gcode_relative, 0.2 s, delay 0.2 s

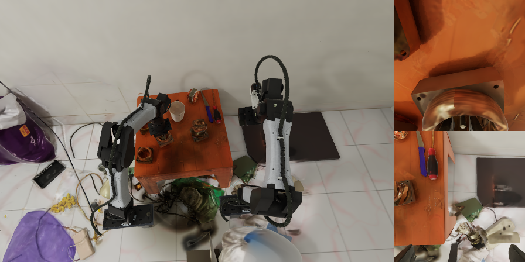R 281 -296 262, 48 0 -88, -1 -100 0, 93. L 358 91 42, -2 0 -100, 21 -98 -1, 17. Camera -132 -47 945, 48 -3 -88, -10 -99 -2

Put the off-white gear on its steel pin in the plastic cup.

T2 G91 G1 X0.0 Y0.0 Z0.0 A0.0 B0.0 C0.0 S16.6
